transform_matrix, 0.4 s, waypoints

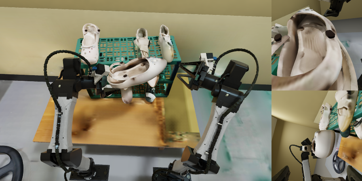R 324 -185 527, 47 88 -5, 24 -18 -95, 93. L 318 81 454, 28 -94 -22, -95 -24 -18, 87. Camera -89 -14 998, 55 1 -83, 4 -100 2
right matrix: 0.852 0.241 0.465 0.324 -0.432 -0.179 0.884 -0.185 0.297 -0.954 -0.048 0.527; gripper: 0.093
left matrix: -0.114 -0.953 0.280 0.318 -0.255 -0.244 -0.936 0.081 0.960 -0.178 -0.215 0.454; gripper: 0.087

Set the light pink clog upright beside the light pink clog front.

right matrix: 0.863 0.218 0.457 0.322 -0.432 -0.152 0.889 -0.186 0.263 -0.964 -0.037 0.524
left matrix: -0.157 -0.959 0.237 0.304 -0.206 -0.202 -0.957 0.078 0.966 -0.199 -0.166 0.468; gripper: 0.045
